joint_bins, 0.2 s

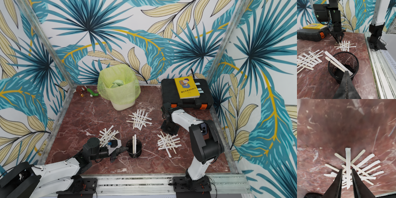R joints 19 99 62 -51 0 47, 282 -209 29, 0 0 -100, -46 -89 0, 21. L joints -39 63 6 39 35 12, 159 48 106, 23 -93 -27, -97 -24 0, 0. Camera -95 -62 877, 62 -2 -79, -2 -100 1

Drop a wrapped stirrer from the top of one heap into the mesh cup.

128 128 128 128 128 128 55 128 139 125 143 129 129 0
